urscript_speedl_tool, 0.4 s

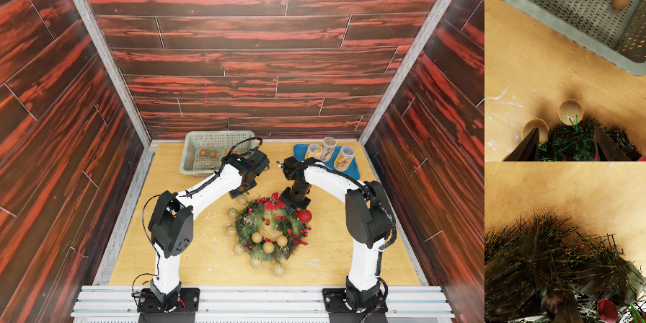R 181 825 421, -16 97 -18, 79 2 -61, 0. L -24 743 487, -15 90 42, 86 -9 50, 56. Camera 892, -1 77 64, 100 1 0

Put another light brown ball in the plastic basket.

speedl(in_tool([0.000, 0.000, 0.000, 0.00, 0.00, 0.00]), a=5) # right
rq_move(253) # right
speedl(in_tool([-0.107, -0.007, -0.058, 0.08, -0.06, -0.10]), a=5) # left
rq_move(101) # left
